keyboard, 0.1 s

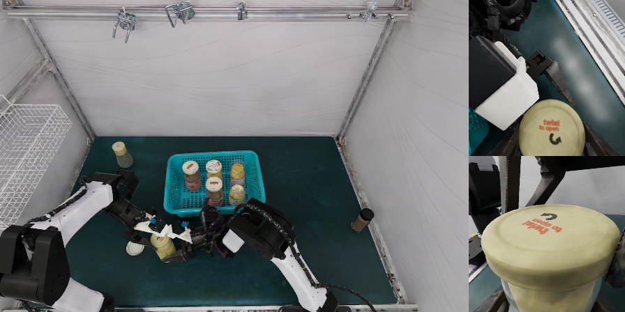R -215 826 319, -95 11 -30, -30 4 95, 66. L -217 759 324, 60 76 -24, -41 4 -91, 55. Camera 895, 1 76 65, 100 -1 0

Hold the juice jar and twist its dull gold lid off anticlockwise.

R> d1 w2 e2 x23 L> d1 r3 w2 q3 x17
